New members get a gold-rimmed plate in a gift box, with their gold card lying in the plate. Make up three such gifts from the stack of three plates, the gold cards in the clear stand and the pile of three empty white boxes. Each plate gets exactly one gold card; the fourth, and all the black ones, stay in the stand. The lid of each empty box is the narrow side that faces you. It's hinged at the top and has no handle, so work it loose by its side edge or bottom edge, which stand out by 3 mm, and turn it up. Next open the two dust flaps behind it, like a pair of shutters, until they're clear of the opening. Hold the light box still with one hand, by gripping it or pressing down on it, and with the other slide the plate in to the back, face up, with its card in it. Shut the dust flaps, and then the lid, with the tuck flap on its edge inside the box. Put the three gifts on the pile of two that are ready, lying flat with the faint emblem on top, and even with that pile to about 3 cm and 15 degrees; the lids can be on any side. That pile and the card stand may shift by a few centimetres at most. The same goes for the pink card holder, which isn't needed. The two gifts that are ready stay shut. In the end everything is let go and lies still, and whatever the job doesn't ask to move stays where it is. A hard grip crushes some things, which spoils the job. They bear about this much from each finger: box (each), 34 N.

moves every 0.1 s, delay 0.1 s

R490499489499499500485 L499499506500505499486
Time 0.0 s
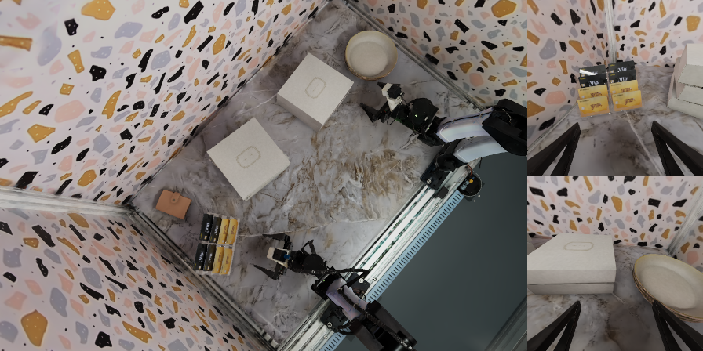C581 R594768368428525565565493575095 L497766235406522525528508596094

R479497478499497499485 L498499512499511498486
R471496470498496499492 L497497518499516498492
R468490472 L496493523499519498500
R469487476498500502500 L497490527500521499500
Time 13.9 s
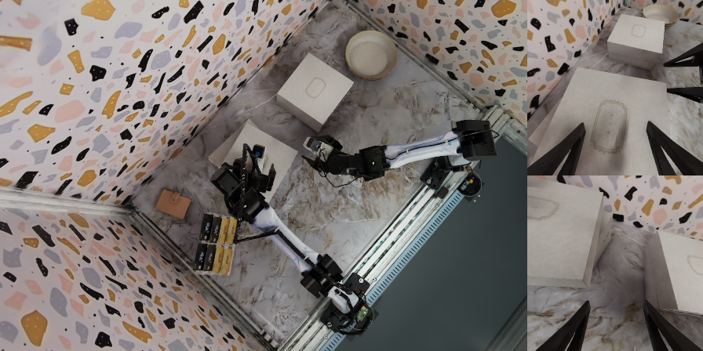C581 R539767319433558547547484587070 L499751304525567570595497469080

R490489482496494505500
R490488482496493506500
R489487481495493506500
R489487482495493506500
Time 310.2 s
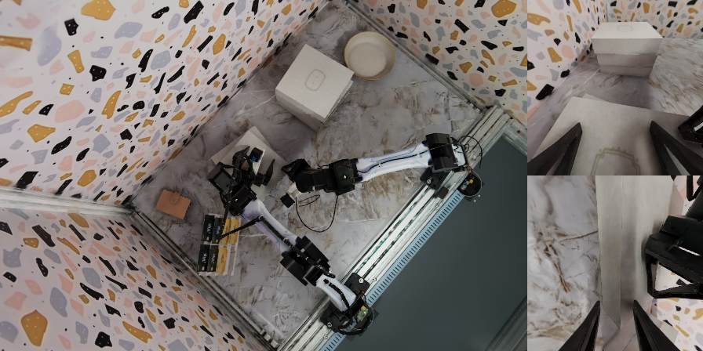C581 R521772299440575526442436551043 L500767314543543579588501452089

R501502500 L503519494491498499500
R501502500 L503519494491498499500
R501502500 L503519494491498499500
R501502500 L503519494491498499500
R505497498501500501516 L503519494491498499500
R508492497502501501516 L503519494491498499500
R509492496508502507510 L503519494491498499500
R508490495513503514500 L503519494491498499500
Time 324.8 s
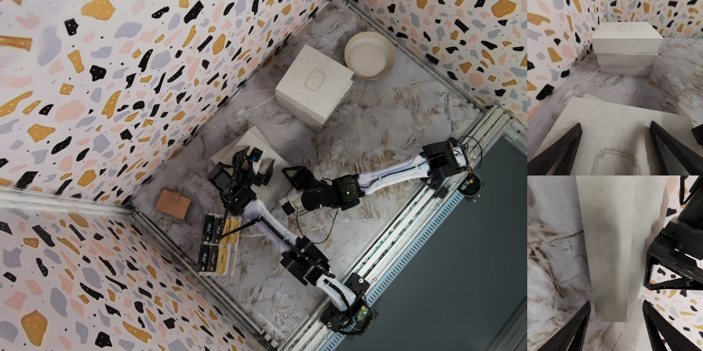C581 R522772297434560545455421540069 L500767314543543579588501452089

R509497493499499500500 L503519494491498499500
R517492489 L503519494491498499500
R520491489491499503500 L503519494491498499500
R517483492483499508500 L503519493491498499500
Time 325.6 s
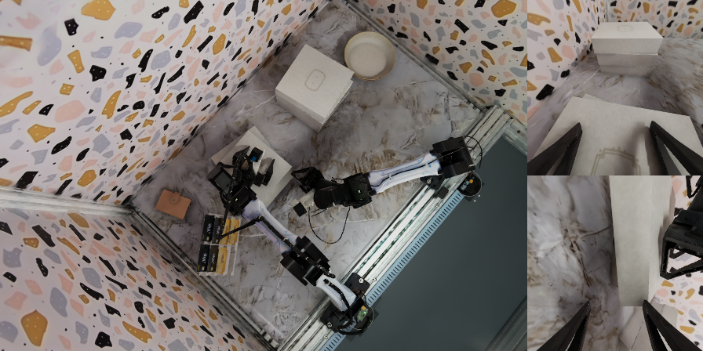C581 R531776295431565532457428554069 L500767314543543579588501452089

R499481496468498516500 L503519493491498499500
R498479494468498517500 L503519494491498499500
R497477494468498518500 L503519494491498499500
R497477494468498518500 L503519493491498499500
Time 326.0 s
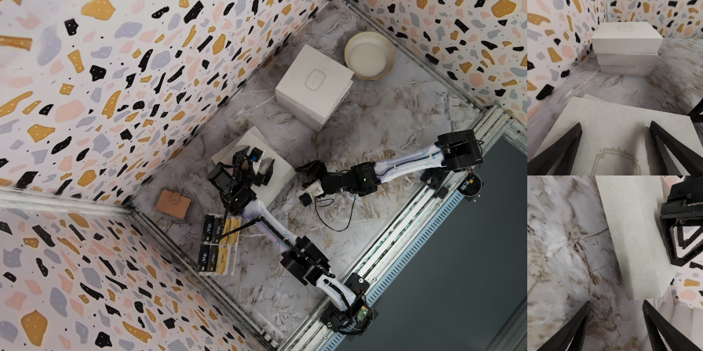C581 R533779296426565516463441572069 L500767314543543579588501452089

R497476494468497518500 L503519493491498499500
R496474495468497518500 L503519494491498499500
R495472495468497519500 L503519494491498499500
R494470495469497519500 L503519494491498499500
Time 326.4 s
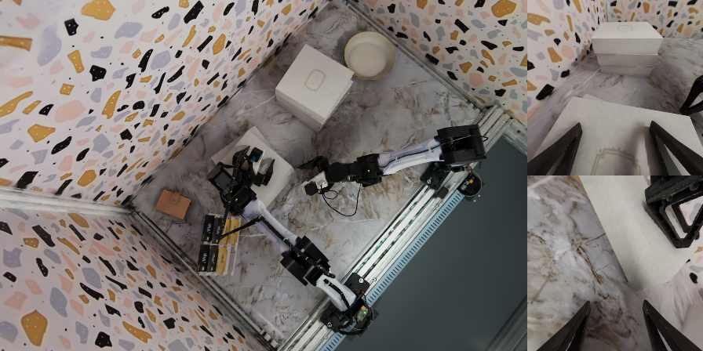C581 R535782298420560501470458586069 L500767314543543579588501452089

R494470496469496519500 L503519493491498499500
R493470497469496520500 L503519493491498499500
R491472500469496519500 L503519494491498499500
R491477501470496518500 L503519493491498499500
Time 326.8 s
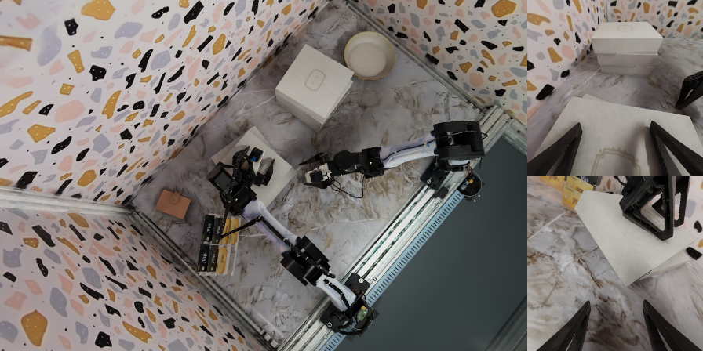C581 R535779300412546487475478594069 L500767314543543579588501452089

R493483498477495513500 L503519494491498499500
R493485495484495510500 L503519494491498499500
R491482491489495508500 L503519493491498499500
R489483492492496508500 L503519493491498499500
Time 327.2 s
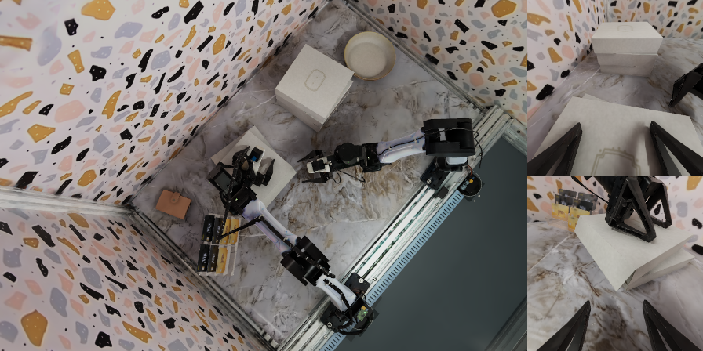C581 R533779300409537480476493597069 L500767314543543579588501452089

R487485494493497507500 L503519494491498499500
R485484495494497506500 L503519493491498499500
R488483496495497506500 L503519494491498499500
R491483496496497506500 L503519493491498499500
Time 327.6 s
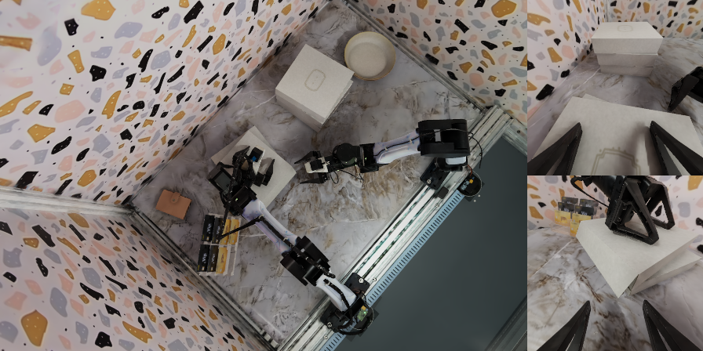C581 R531779299409534478475496597069 L500767314543543579588501452089

R494485497497497505500 L503519493491498499500
R495487497497497504500 L503519494491498499500
R495487497497497504500 L503519494491498499500
R495486497497497504500 L503519494491498499500
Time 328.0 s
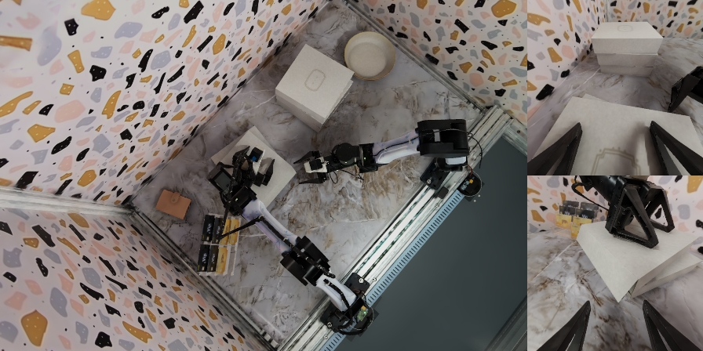C581 R530778299409533477475497597069 L500767314543543579588501452089

R495488498498498504500 L503519493491498499500
R497491500499499503500 L503519494491498499500
R499495501 L503519494491498499500
R499497501 L503519494491498499500
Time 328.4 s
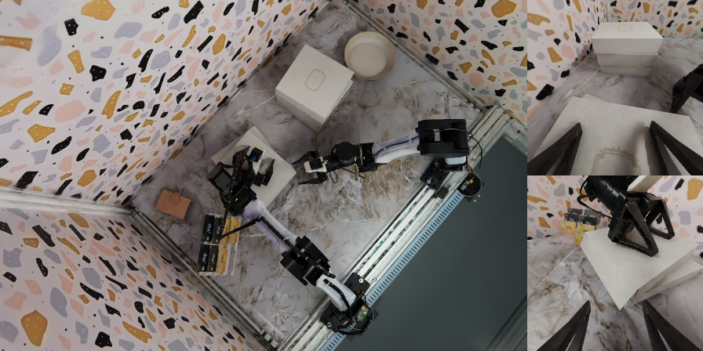C581 R529776298408530475473498596069 L500767314543543579588501452089

R500498501 L503519494491498499500
L503519493491498499500
L503519494491498499500
L503519493491498499500
R501498496499497500500 L503519494491498499500
R502497492498495501500 L503519494491498499500
R503497489498493501500 L503519493491498499500
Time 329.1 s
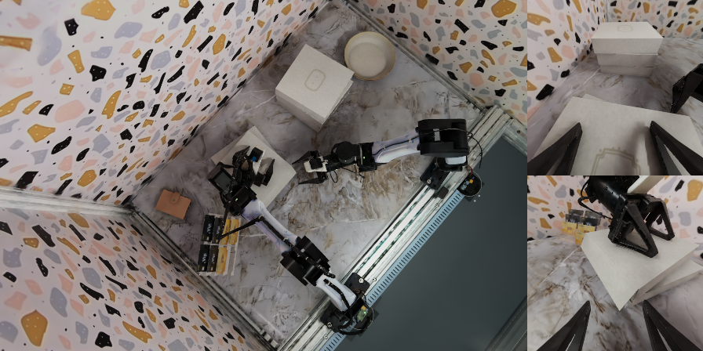C581 R529775298408530473471498596069 L500767314543543579588501452089

R503496488498492501500 L503519493491498499500
R503497490498493501500 L503519493491498499500
R502498493499495501500 L503519494491498499500
R501498496 L503519494491498499500
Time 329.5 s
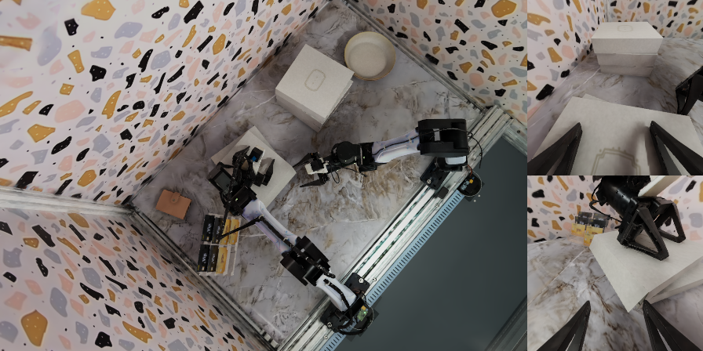C581 R530775295410528467465500594069 L500767314543543579588501452089

R501498495499497500500 L503519493491498499500
R500498493499496501500 L503519494491498499500
R501497492499495501500 L503519493491498499500
R502496490498494502500 L503519493491498499500
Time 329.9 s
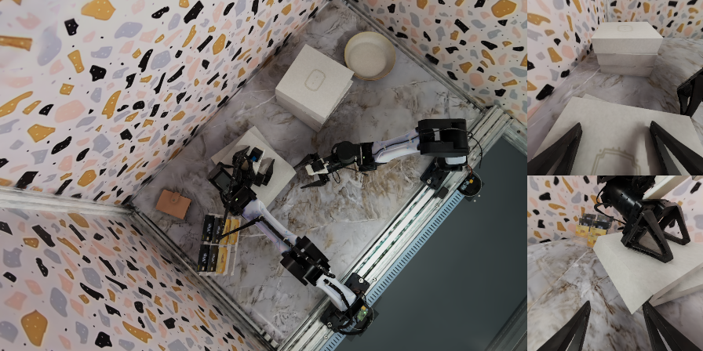C581 R530774294411528465463500593069 L500767314543543579588501452089

R502496490498494502500 L503519494491498499500
R501496490499494502500 L503519494491498499500
R501497491499495502500 L503519493491498499500
R501497490500495502500 L503519493491498499500
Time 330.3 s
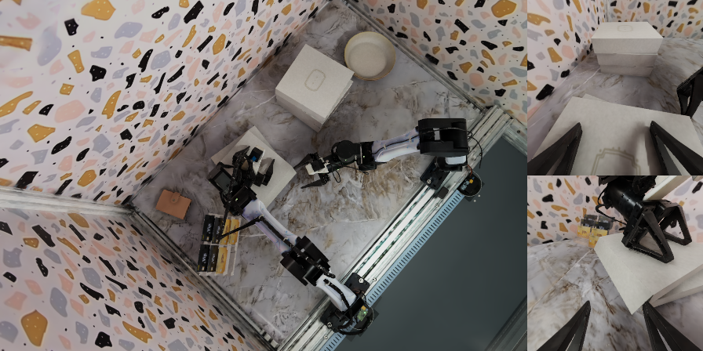C581 R530774294411527463462501593069 L500767314543543579588501452089

R501497490500496502500 L503519494491498499500
R501497491500496502500 L503519494491498499500
R500497493500496502500 L503519493491498499500
R500497493500496502500 L503519493491498499500
R500497493500497501500 L503519493491498499500
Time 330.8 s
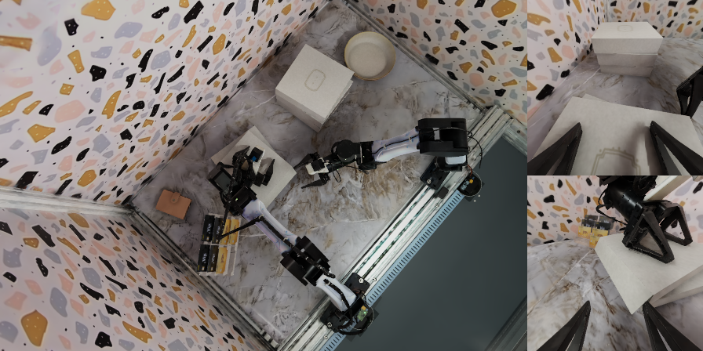C581 R530774294411527462461502592069 L500767314543543579588501452089

R500497494 L503519494491498499500
R500497494 L503519493491498499500
R500497495 L503519493491498499500
R500498495 L503519493491498499500
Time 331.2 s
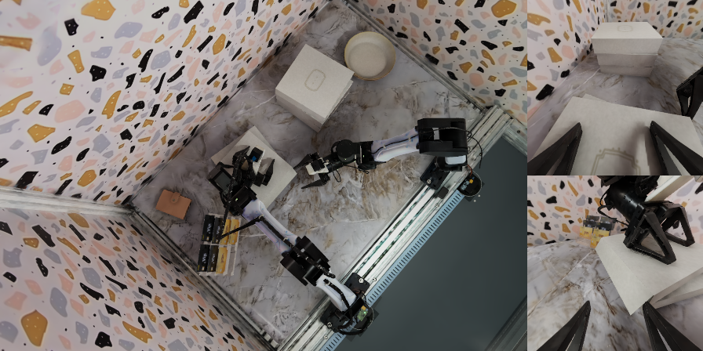C581 R530773293412526460460502591069 L500767314543543579588501452089

R500499497 L503519494491498499500
R500499498 L503519494491498499500
L503519494491498499500
L503519494490498499500
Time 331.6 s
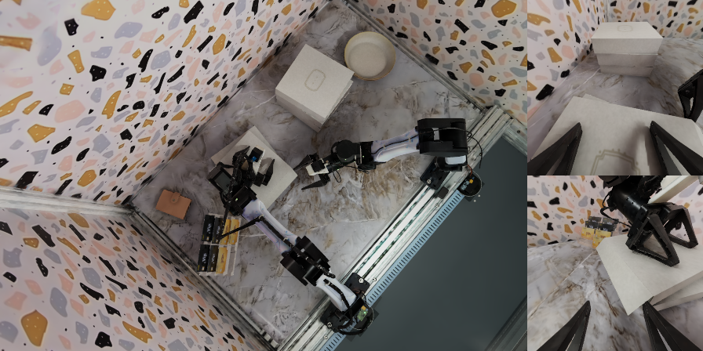C581 R530773293412526460459502591069 L500767314543543579588501452089

L503519493491498499500
L503519493491498499500
L503519494491498499500
L503519494491498499500
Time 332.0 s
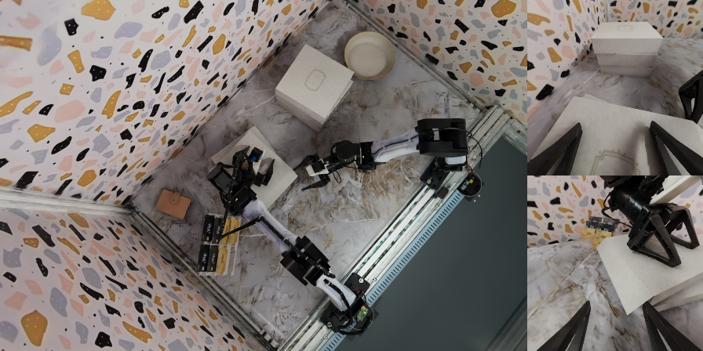C581 R530773292412526460459502591069 L500767314543543579588501452089

L503519494491498499500
L503519494491498499500
R500500502 L503519494491498499500
R501501500499499499500 L503519494491498499500
R502502498499498499500 L503519494491498499500
R502499494498496500500 L503519494491498499500
R503497491498493501500 L503519494491498499500
R504493489497492503500 L503519494491498499500
R504488487497491505500 L503519494491498499500
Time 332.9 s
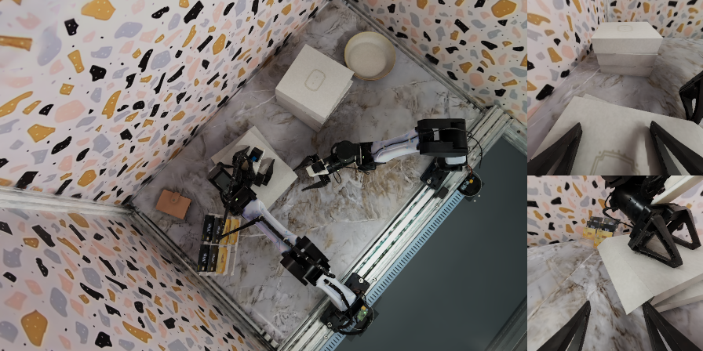C581 R531773291413526458457502590069 L500767314543543579588501452089

R502484490498492507500 L503519494490498499500
R499480493498494510500 L503519494491498499500
R496478498499498511500 L503519494491498499500
R493477506500503512500 L503519493491498499500
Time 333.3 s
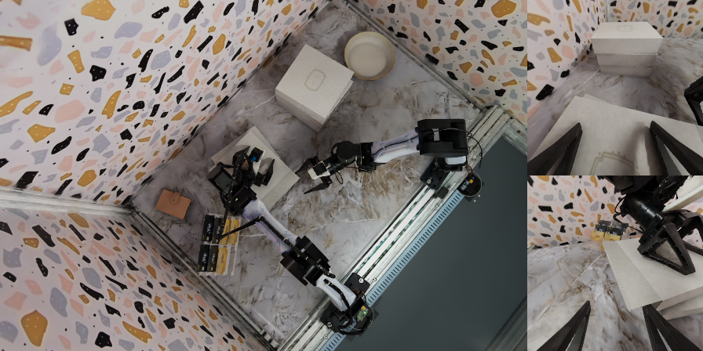C581 R531770288415521451451501587069 L500767314543543579588501452089

R493483510500504509500 L503519494491498499500
R493488513500505506500 L503519494491498499500
R494494513500505503500 L503519493490498499500
R494494513500505503500 L503519494491498499500
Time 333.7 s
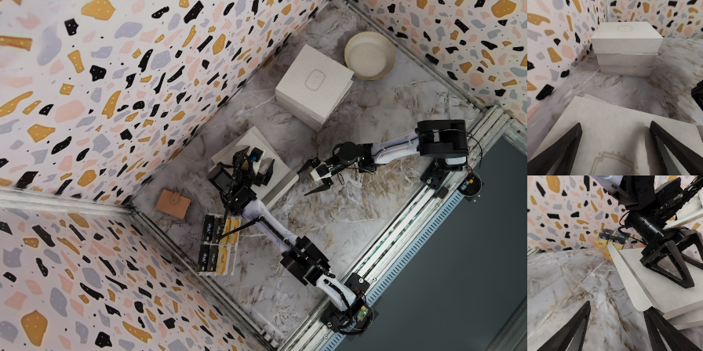C581 R531767287414517451450498587069 L500767314543543579588501452089

R494494513500505503500 L503519494491498499500
R495494513500505503500 L503519494491498499500
R495495511500504503500 L502519493491498499500
R497497508500503502500 L503519494491498499500
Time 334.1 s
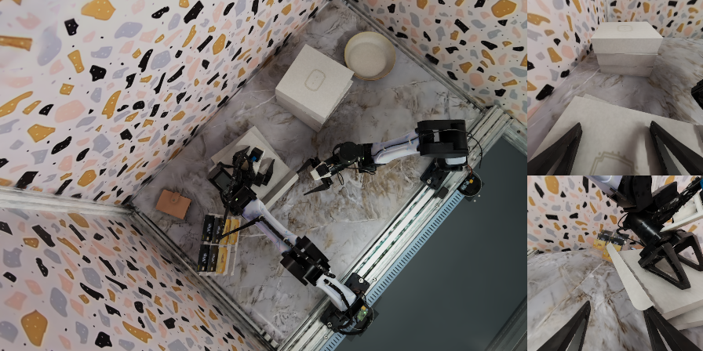C581 R530766288413515452452497587069 L500767314543543579588501452089

R498499507 L503519494491498499500
R499501505 L503519494491498499500
R500503504 L503519493491498499500
R500504502 L503519494491498499500
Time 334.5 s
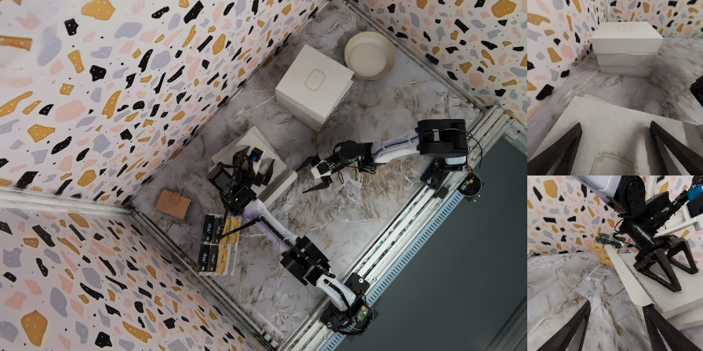C581 R530764289412513454453496588069 L500767314543543579588501452089

R500505501 L503519494491498499500
R500505501 L503519493491498499500
R500505501 L503519493491498499500
R501505501 L503519494491498499500
R501505501 L503519494491498499500
R501505501 L503519493491498499500
R501505501 L503519493491498499500
R498505502500501498500 L503519494491498499500
R495505504500503498500 L503519494491498499500
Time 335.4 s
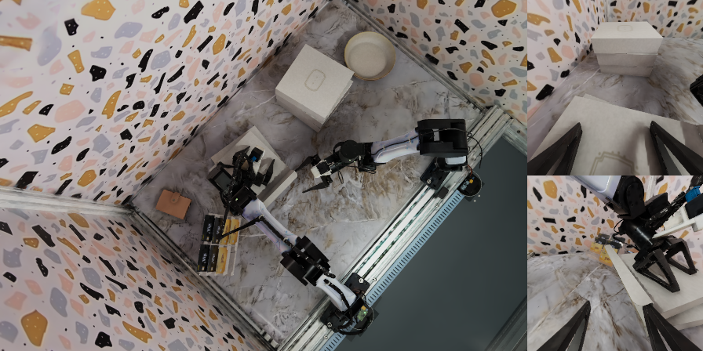C581 R529764289412512454453496588069 L500767314543543579588501452089

R495505504500503498500 L503519494491498499500
R494505504500503498500 L503519494491498499500
R494506505500504497500 L503519493491498499500
R495507504500503497500 L503519493491498499500
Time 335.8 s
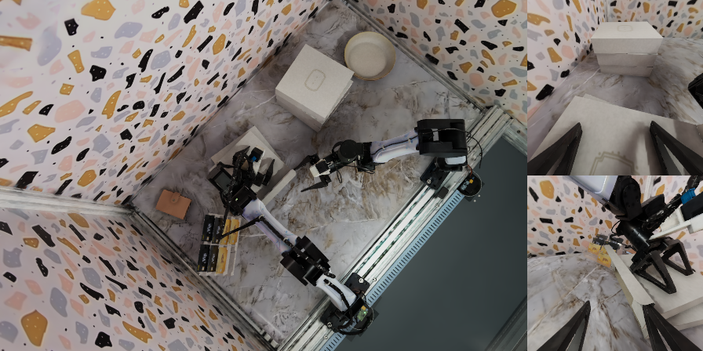C581 R528764290411512456455495589069 L500767314543543579588501452089

R497507503500502497500 L503519494491498499500
R498507502 L503519494491498499500
R499507502 L503519493491498499500
R499507502 L503519493491498499500
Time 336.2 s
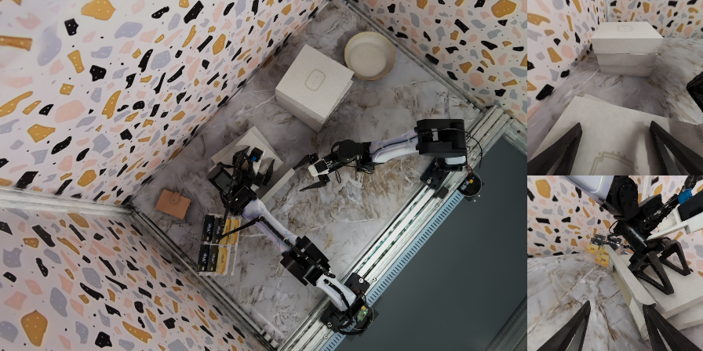C581 R527764290411512457456495590069 L500767314543543579588501452089

R499507502 L503519494491498499500
R499507502 L503519493491498499500
R499506502 L503519493491498499500
R500505502 L503519494491498499500
R500503502 L503519494491498499500
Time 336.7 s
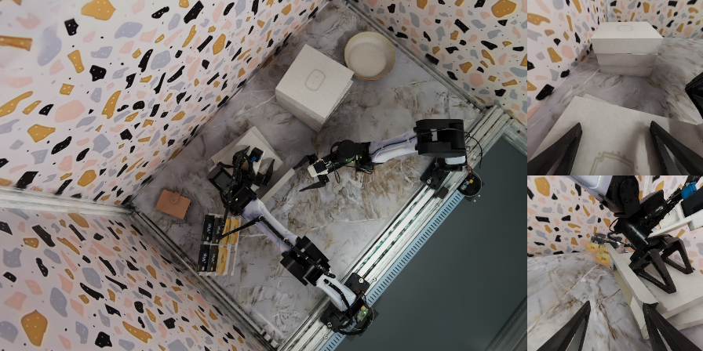C581 R527765290411514456456496589069 L500767314543543579588501452089

R500502502 L503519493491498499500
R500501502 L503519493491498499500
R500501502 L503519494491498499500
R500501502 L503519494491498499500
R500501502 L503519493491498499500
L503519493491498499500
L503519494491498499500
L503519494491498499500
L503519494491498499500
L503519493491498499500
L503519493491498499500
R503506498500499497500 L503519493491498499500
R506512494499496494500 L503519494491498499500
R510519489498493490500 L503519493491498499500
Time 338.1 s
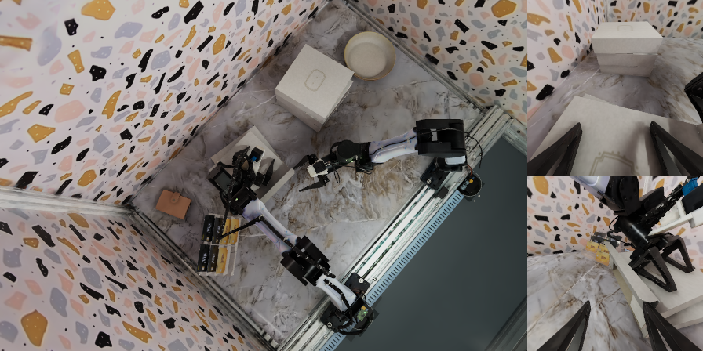C581 R527766290411515457456497590069 L500767314543543579588501452089

R515524484498489488500 L503519493491498499500
R521521475496482488500 L503519493491498499500
R527517466494476489500 L503519493491498499500
R520510462496485491500 L503519493491498499500
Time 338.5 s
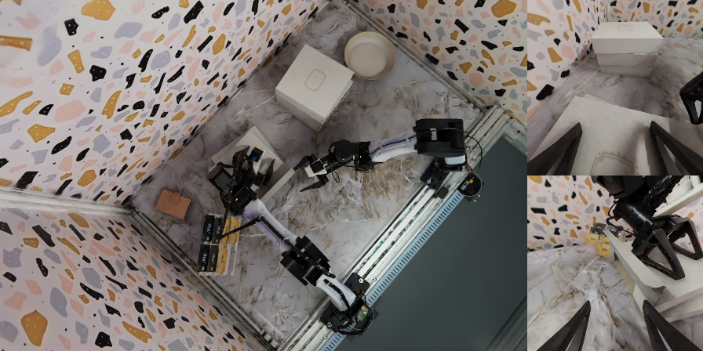C581 R529772290415523453452503588069 L500767314543543579588501452089

R512504462498496493500 L503519493491498499500
R504500465501507495500 L503519493491498499500
R500495465502513496500 L503519493491498499500
R497490472503517497500 L503519493491498499500
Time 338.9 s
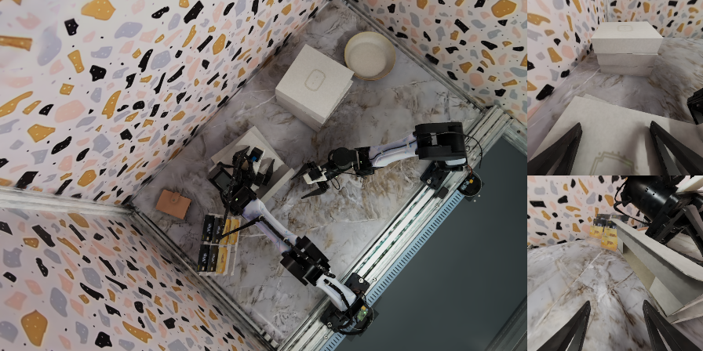C581 R530776282414530458458506591069 L500767314543543579588501452089

R494485479504520498500 L503519493491498499500
R492479485503522500500 L503519493491498499500
R491473487502522503500 L503519493491498499500
R493472491501522504500 L503519493491498499500
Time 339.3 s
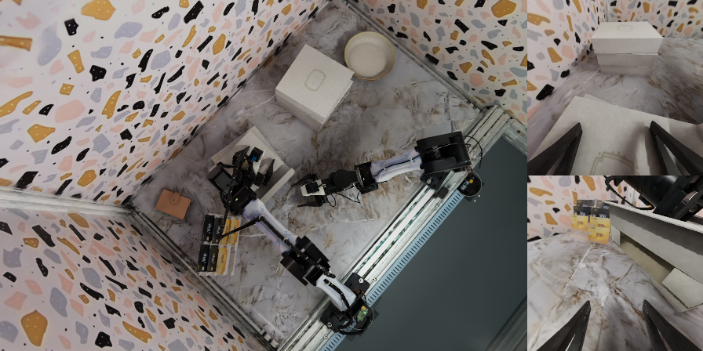C581 R528779279409538482481502598069 L500767314543543579588501452089

R495474494501523504500 L503519493491498499500
R497476496500523504500 L503519493491498499500
R499479497500523504500 L503519493491498499500
R502484499499523504500 L503519493491498499500
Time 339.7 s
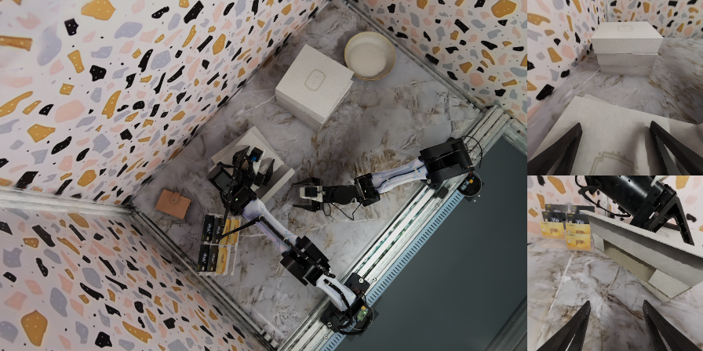C581 R527775281407536509509498600069 L500767314543543579588501452089

R503489501499523503500 L503519493491498499500
R504495502499523502500 L503519493491498499500
R505499502499522501500 L503519493491498499500
R507501503499522500500 L503519493491498499500
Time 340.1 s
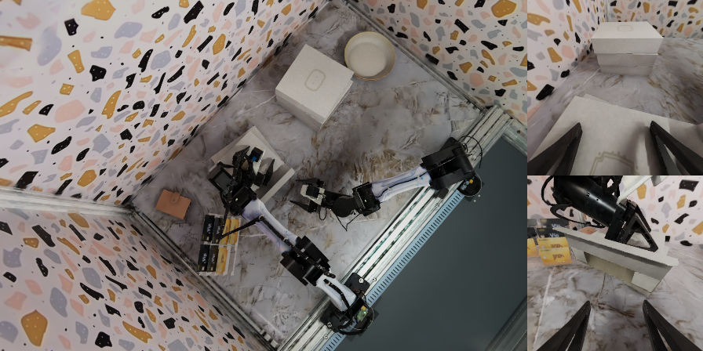C581 R527772284412532534535498593069 L500767314543543579588501452089

R508501502500522500500 L503519493491498499500
R508502502500523500500 L503519493491498499500
R509503502500523500500 L503519493491498499500
R510506504500523499500 L503518493491498499500
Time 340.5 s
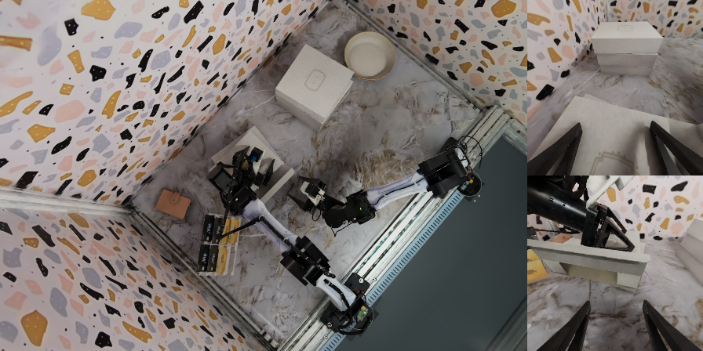C581 R527772288423529556559500581069 L500767314543543579588501452089

R511507506500523498500 L503519493491498499500
R510509510500521497500 L503519493491498499500
R510510511501518496500 L503519493491498499500
R511512511501514495500 L503519493491498499500
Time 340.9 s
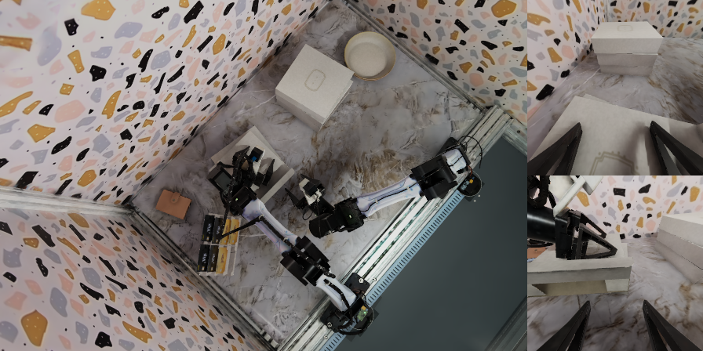C581 R527772292438528573577504564069 L500767314543543579588501452089

R511511507501510494500 L503519493491498499500
R507509505501506494500 L503519493491498499500
R503506502501503494500 L503519493491498499500
R499505499501501495500 L503519493491498499500
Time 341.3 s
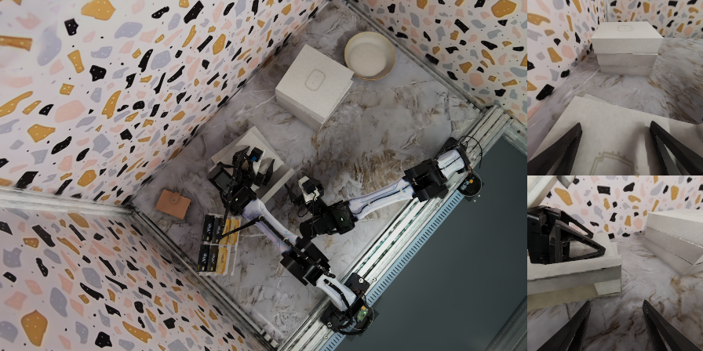C581 R527773294445528579583503556069 L500767314543543579588501452089

R497504497501500495500 L503519493491498499500
R496504496501499495500 L503519493491498499500
R497504496500499495500 L503519493491498499500
R499504495500498495500 L503519493491498499500
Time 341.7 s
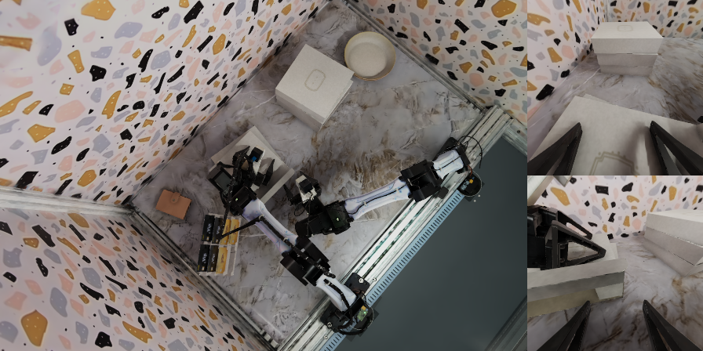C581 R525774295447528580584503554069 L500767314543543579588501452089

R501504495500498495500 L503519493491498499500
R503504495500498495500 L503519493491498499500
R503504494500498495500 L503519493491498499500
R502504494500498495500 L503519493491498499500
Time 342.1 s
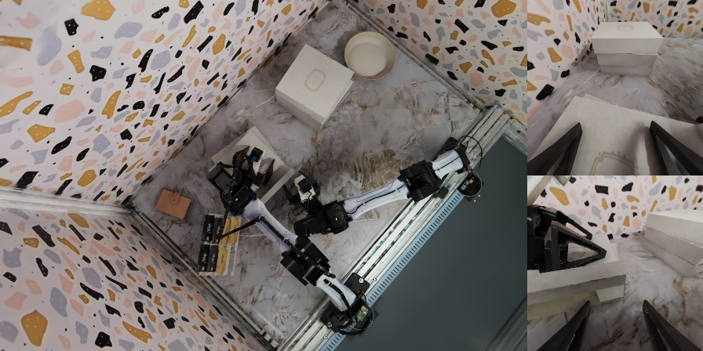C581 R525774295447528580584503554069 L500767314543543579588501452089

R502503494500498495500 L503519493491498499500
R502504494500498496500 L503519493491498499500
R502504494500498497500 L503519493491498499500
R501504494499498498500 L503519493491498499500
